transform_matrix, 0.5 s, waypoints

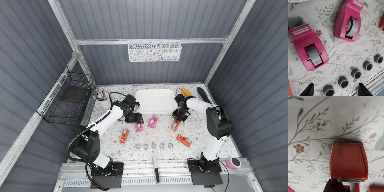R 306 -184 41, -9 18 -98, -70 -71 -6, 9. L 261 105 135, 4 -45 -89, -31 -85 42, 59. Camera -121 66 886, 63 0 -77, -2 -100 -1
right matrix: 0.705 -0.703 -0.088 0.306 -0.684 -0.708 0.177 -0.184 -0.187 -0.065 -0.980 0.041; gripper: 0.009
left matrix: 0.951 -0.308 0.035 0.261 -0.260 -0.854 -0.451 0.105 0.169 0.420 -0.892 0.135; gripper: 0.059

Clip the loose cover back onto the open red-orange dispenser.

right matrix: 0.707 -0.703 -0.082 0.308 -0.685 -0.709 0.169 -0.186 -0.177 -0.064 -0.982 0.047; gripper: 0.022
left matrix: 0.949 -0.313 0.027 0.260 -0.269 -0.854 -0.445 0.104 0.162 0.415 -0.895 0.135; gripper: 0.060
